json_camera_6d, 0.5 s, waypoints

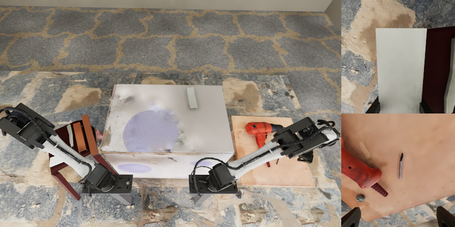R 613 208 956, -8 52 85, 85 49 -21, 93. L -650 132 975, -13 32 94, 90 -35 25, 40. Camera 1007, 2 -55 -84
{"right": {"position": [0.613, 0.208, 0.956], "rotation": [0.527, -0.703, 0.477, 0.846, 0.489, -0.213], "gripper": 0.093}, "left": {"position": [-0.650, 0.132, 0.975], "rotation": [-0.410, -0.880, 0.240, 0.903, -0.353, 0.246], "gripper": 0.040}}

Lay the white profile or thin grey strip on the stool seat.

{"right": {"position": [0.613, 0.207, 0.955], "rotation": [0.529, -0.706, 0.471, 0.845, 0.489, -0.216], "gripper": 0.094}, "left": {"position": [-0.645, 0.152, 1.005], "rotation": [-0.413, -0.874, 0.256, 0.903, -0.355, 0.242], "gripper": 0.000}}
